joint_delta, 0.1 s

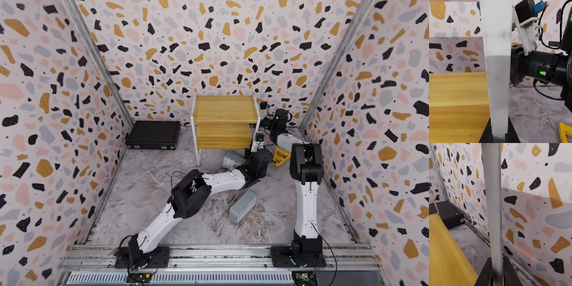R joints 0 138 105 31 -50 -1, 635 -170 207, 64 77 -4, 77 -64 1, 9. L joints -60 140 110 23 -56 -6, 438 -167 205, 100 -5 -6, -5 -100 1, 11. Camera -110 27 807, 67 -1 -75, -1 -100 0

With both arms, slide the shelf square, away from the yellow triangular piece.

R518502500491532505491 L508503503490500512489
